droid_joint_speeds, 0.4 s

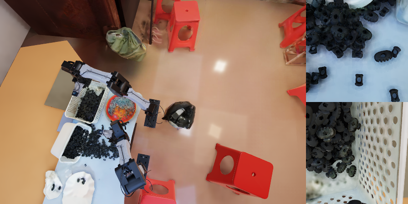R joints -11 129 125 -71 -10 -94, 494 -271 130, 29 11 -95, 95 -13 27, 22. L joints -52 86 35 -10 -32 -45, 261 8 38, 67 -1 -74, 0 -100 2, 23. Camera -53 49 1115, 5 -29 -96, -98 -19 0

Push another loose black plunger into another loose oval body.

[0.00, 0.03, 0.07, -0.04, -0.01, -0.01, 1.00, 0.00, 0.01, -0.01, 0.02, 0.00, 0.00, 0.75]
